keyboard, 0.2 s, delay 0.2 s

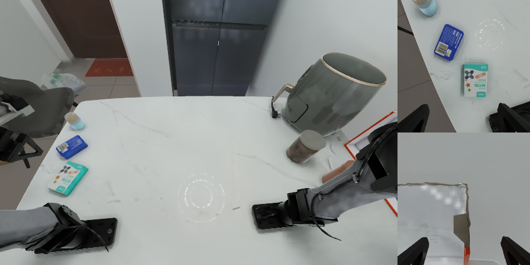R 715 411 69, 96 28 7, 8 -1 -100, 91. L -460 389 224, 9 95 28, 96 -1 -27, 86. Camera 568, 3 80 60, 100 -4 0

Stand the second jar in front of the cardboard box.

R> a33 r8 w6 k1 q1 j2
